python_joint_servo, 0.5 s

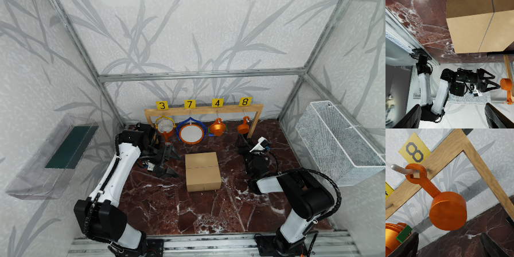R joints 19 103 33 81 18 37, 443 -209 199, 99 1 15, 10 -76 -64, 71. L joints -9 93 93 -88 50 -96, 260 129 260, -11 -76 -64, 99 -11 -4, 77. Camera -54 50 869, 65 1 -76, -2 -100 -3
right.servo_j([0.338, 1.804, 0.571, 1.406, 0.320, 0.654])
right.gripper.move(0.071)
left.servo_j([-0.165, 1.617, 1.626, -1.538, 0.871, -1.674])
left.gripper.move(0.077)

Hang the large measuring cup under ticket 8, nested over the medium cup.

right.servo_j([0.348, 1.773, 0.552, 1.402, 0.337, 0.646])
right.gripper.move(0.072)
left.gripper.move(0.078)
